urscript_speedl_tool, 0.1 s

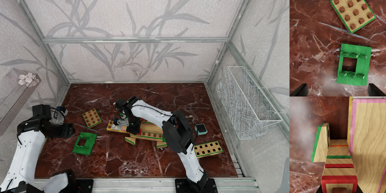R -59 781 397, 1 100 -2, 15 1 99, 31. L -412 705 360, 0 91 42, 100 0 0, 78. Camera 876, 0 77 64, 100 1 0

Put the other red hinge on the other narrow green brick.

speedl(in_tool([0.000, 0.000, 0.000, 0.00, 0.00, 0.00]), a=5) # right
rq_move(255) # right
speedl(in_tool([0.000, 0.000, 0.000, 0.00, 0.00, 0.00]), a=5) # left
rq_move(41) # left
